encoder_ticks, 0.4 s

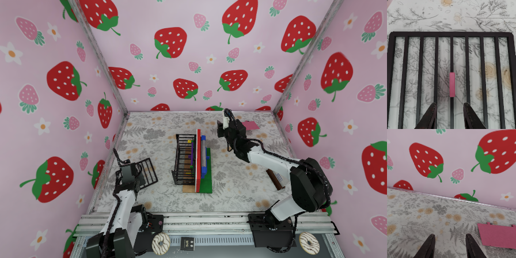R joints 32 90 56 19 20 3, 440 -95 246, 95 20 -24, 21 -98 3, 35. L joints 13 49 15 -22 -8 -10, 208 375 43, 50 26 -82, 44 -90 -1, 31. Camera -117 65 878, 62 -1 -78, -1 -100 0
2413,3071,2687,2263,2270,2084,35,2199,2606,2217,1802,1953,1935,31

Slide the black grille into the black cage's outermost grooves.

2413,3071,2687,2263,2270,2084,35,2197,2613,2213,1855,1948,1930,30
